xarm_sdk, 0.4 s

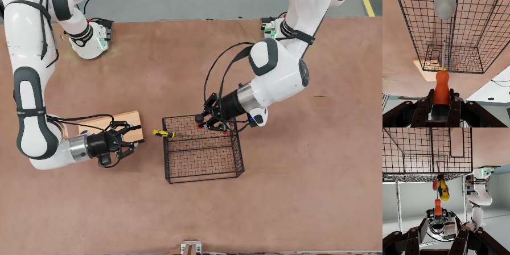R 582 -163 260, -28 96 -7, -96 -28 3, 52. L 551 54 295, 9 -71 -70, 99 14 -2, 32. Camera 858 30 1040, -36 -1 -93, 1 100 -2
right.set_servo_cartesian([582.1, -162.5, 260.4, 157.6, 85.4, -96.2])
right.set_gripper_position(495)
left.set_servo_cartesian([550.9, 54.4, 295.4, -178.4, 45.7, 99.1])
left.set_gripper_position(302)

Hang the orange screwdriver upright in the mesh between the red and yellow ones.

right.set_servo_cartesian([582.0, -162.6, 260.5, 158.1, 85.4, -95.8])
right.set_gripper_position(492)
left.set_servo_cartesian([547.1, 61.9, 290.7, -178.7, 48.7, 98.4])
left.set_gripper_position(2)
